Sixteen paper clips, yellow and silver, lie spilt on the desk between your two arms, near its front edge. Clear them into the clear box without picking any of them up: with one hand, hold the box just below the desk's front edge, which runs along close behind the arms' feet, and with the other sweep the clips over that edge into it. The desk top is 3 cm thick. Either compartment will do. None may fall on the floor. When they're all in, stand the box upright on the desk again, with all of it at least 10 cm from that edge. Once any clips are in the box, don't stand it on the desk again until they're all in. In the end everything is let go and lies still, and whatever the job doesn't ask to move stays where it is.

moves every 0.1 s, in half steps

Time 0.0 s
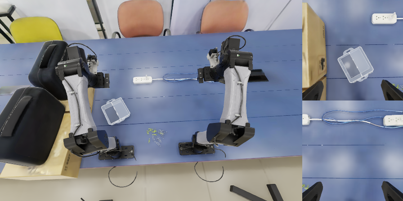C558 R571635366496588547600502506092 L434635360501588548600497503092

L508524506493492501464
L515550511486482502464
L521574516479474503481
L516580523480464506500
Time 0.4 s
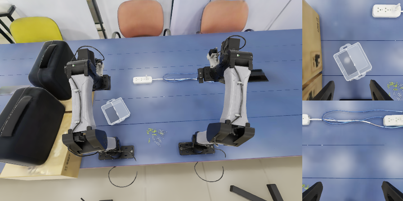C558 R571635366496588547600502506092 L438643360499592539600498507056

L504560524486466507500
L502560525488462508500
L504562526487460509500
L505556522488466508500
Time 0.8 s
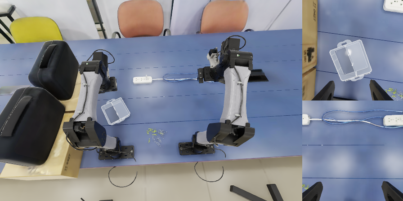C558 R571635366496588547600502506092 L442654363492595529598502520056

L508564521485464509500
L508568521483462508500
L508560517485466509500
L508568517485466509500
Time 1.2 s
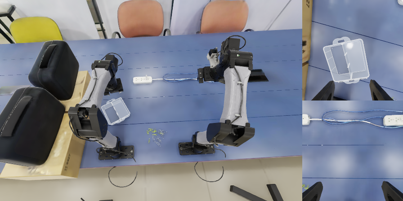C558 R571635366496588547600502506092 L445664366487598518594507533056

L509570515485466509500
L509566513485468509500
L512572512485472509500
L509568509490476508500
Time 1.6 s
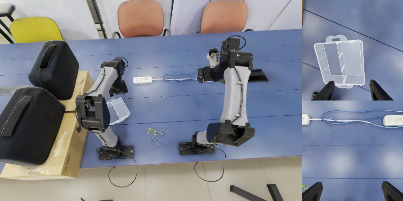C558 R571635366496588547600502506092 L447673368484598509590511542056

L507562508490480508500
L504550506492482507500
L502542505495486506500
L500538500497492507500
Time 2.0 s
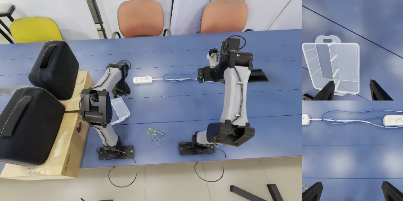C558 R571635366496588547600502506092 L450682370483598505586513549056

L497534497497494507500
L497530497497496507500
L496528498497496507500
L496526498497498507500
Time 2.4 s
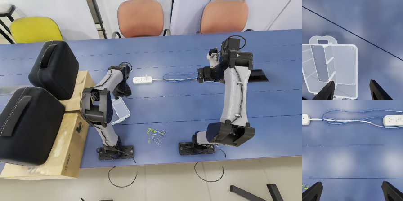C558 R571635366496588547600502506092 L450686371483598505586513550056

L497526497495498506500
L496526494495498506500
L496520494495498506500
L495516491494498508500
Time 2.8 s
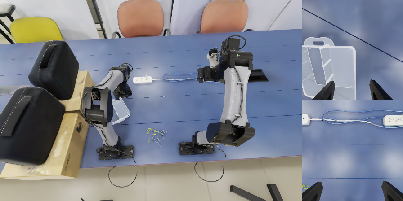C558 R571635366496588547600502506092 L451688372483598505586513550056

L495512491494498508500
L493510490494496508500
L492510490495496506500
L492510490495496506500
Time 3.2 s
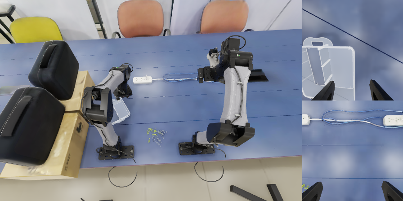C558 R571635366496588547600502506092 L451688372482598506586513550056

L492510490494498508500
L492508490494498508500
L492508490492498507500
L492508488492498507500
L492508488493498506500
L492508488495498506500
L492506490495498506500
L490530482495496506500
L490548478495496506500
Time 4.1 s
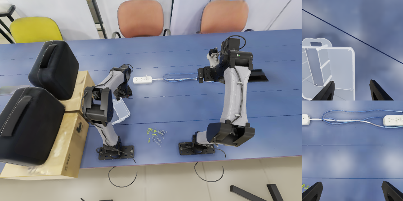C558 R571635366496588547600502506092 L451691371482598505586513550056

L490548478495496506500
L492542488497496507500
L495536497499496506500
L494538495499496506500
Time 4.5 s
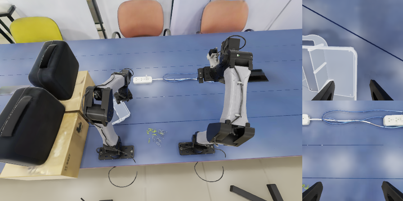C558 R571635366496588547600502506092 L451697369482598504585513551056

L493534492497498507500
L493528492497498507500
L494526495497498507500
L493526492495498506500
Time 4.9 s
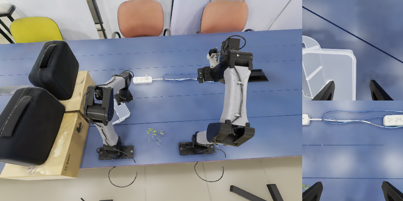C558 R571635366496588547600502506092 L451700370482598505585513551056

L493528490495498506500
L493528490495498506500
L492524488495498506500
L494518489495498506500
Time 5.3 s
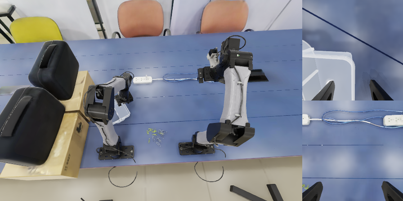C558 R571635366496588547600502506092 L451703370482598505585513551056

L494512489495498506500
L494510489495498506500
L492510488495498506500
L492510488493498506500
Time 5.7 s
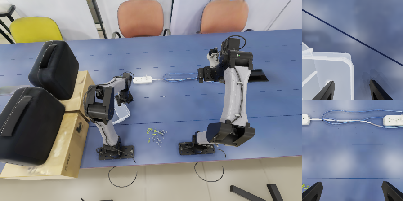C558 R571635366496588547600502506092 L451703370482598506585512551056

L493510486492498507500
L493510486492498507500
L493508486492498507500
L493508486493498506500
L493508486493498506500
L493508486493498506500
L492508488495498506500
L493508486493498506500
L492508488495498506500
L492506488495498506500
L492506488495498506500
L492506488495498506500
L494506489493498506500
L494506489493498506500
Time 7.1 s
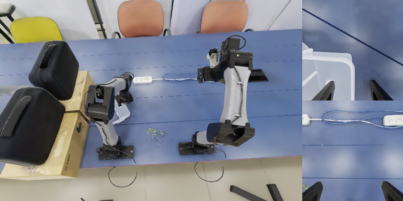C558 R571635366496588547600502506092 L450704370482598505585513551056

L494506489493498506500
L494504489495498506500
L494502489496498505500
L494502489496500505500
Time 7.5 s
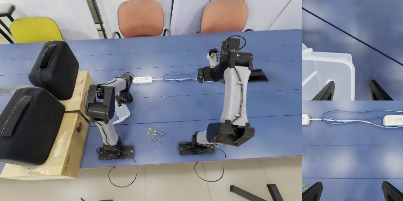C558 R571635366496588547600502506092 L450704370481598505585514551056

L494502489496500505500
L494502489496500505500
L494502489496500505500
L494502489496500505500
L496502489496500505500
L496502489
L496502489
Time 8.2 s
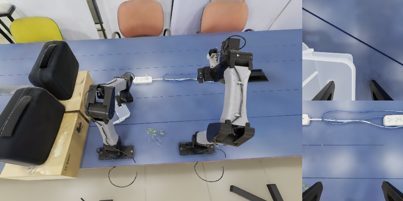C558 R571635366496588547600502506092 L450704370480598505585515551056

L496502489
L496502489
L498502490
L498502490
L498502490
L498502490
L498502490
L498502490
L499502493
L498502495
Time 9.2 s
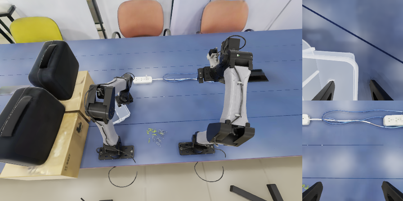C558 R571635366496588547600502506092 L450704369479598504584516551056

L500500496
hold
L499500497498500499460
L499500497498500499460
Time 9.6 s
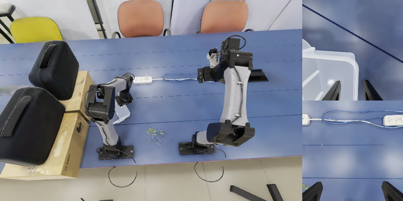C558 R571635366496588547600502506092 L450704369479598504584516551027

L499500497498500499463
L499500497498500499483
hold
hold
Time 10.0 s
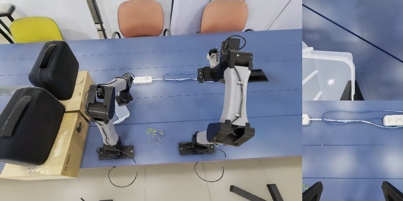C558 R571635366496588547600502506092 L450704369479598503584516551002

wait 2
L501484498
L501466498
L501446498
L502426505
L505412513505500498498
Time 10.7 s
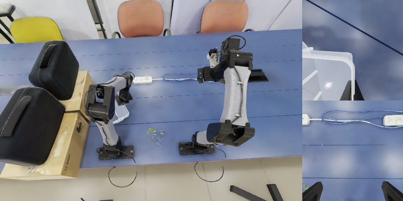C558 R571635366496588547600502506092 L450701367478598499584519550002

L504404511508500497498
L504420506508500497498
L502440501510500498498
L502458501508500497498
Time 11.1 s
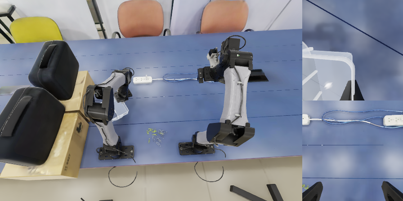C558 R571635366496588547600502506092 L450694368478598498584520550002

L502466505510500498498
L502466510511500496498
L503468512512500497498
L503466512512502497498
L505466513512500497498
L505468513512500497498
L503468512512500497498
L503468512512500497498
L503468512512500497498
L505466513512500497498
L527466495512512497498
L550464477512524497498
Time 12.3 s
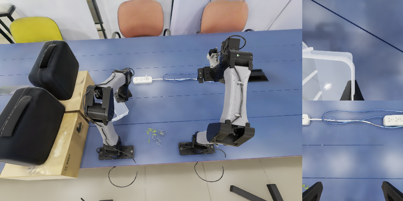C558 R571635366496588547600502506092 L450694367478597497584520550002

L553464471512524497498
L559466463511528496498
L558470460509530495498
L562474451508532497498
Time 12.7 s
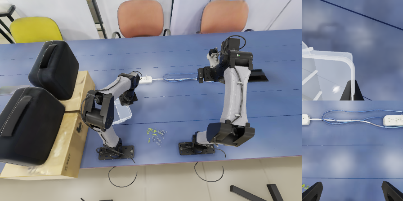C558 R571635366496588547600502506092 L460691359478598503591519536002

L568474448509536495498
L568474448507536494498
L563476450507532494498
R494508493500490500500 L564480448506532496498
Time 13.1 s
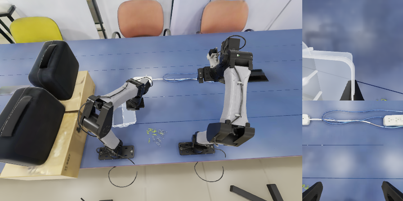C558 R571635366496588547600502506092 L470690352480598507596519518002

R487516485500480500500 L563484443506532496498
R482522481500474500500 L561484444505530494498
R474520475504466502500 L558484445505528494498
R470514475508462502500 L559484443505528494498
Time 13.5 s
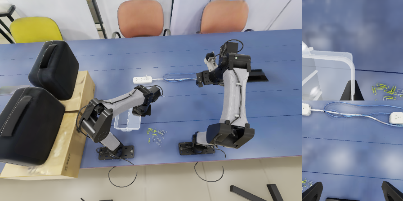C558 R569639363492590543599501516092 L482690341481598511598519496002

R470512475508460502500 L558486445505528494498
R467514476508458502500 L557488443505528494498
R467518476507456503500 L558488441504528491498
R467520476507458503500 L555488444504526491498
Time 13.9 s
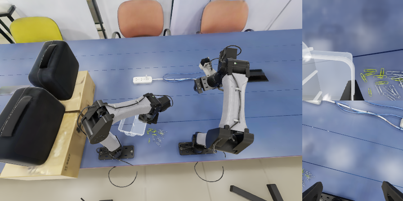C558 R567642360486590541595501531092 L490691333483597514596520480002

R467518476507456503500 L556486444504528491498
R463518474507454503500 L557488443504528491498
R465516475507458503500 L555488446502528490498
R465520471506458505500 L560488446502528492498
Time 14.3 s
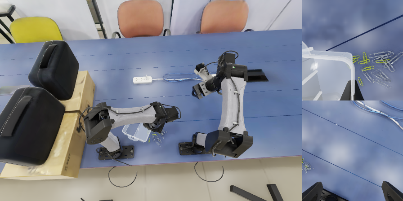C558 R563647356478590538587501550092 L499691322487597518590520460002

R462522467506456505500 L565488444502530492498
R464520468506458505500 L565488449502528492498
R460522466504456506500 L565486444500530491498
R456524462504454506500 L565486440501532489498
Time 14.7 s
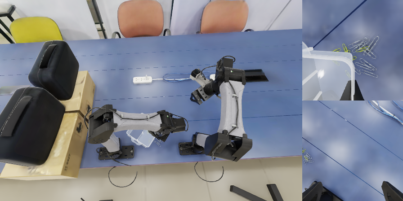C558 R560651352472590534577500564092 L506691312490597520581520445002

R458524463504458506500 L559486443501528489498
R454526457503458508500 L552488436500532491498
R448526454503454508500 L548488430500534491498
R449524457501458507500 L543486434498530490498
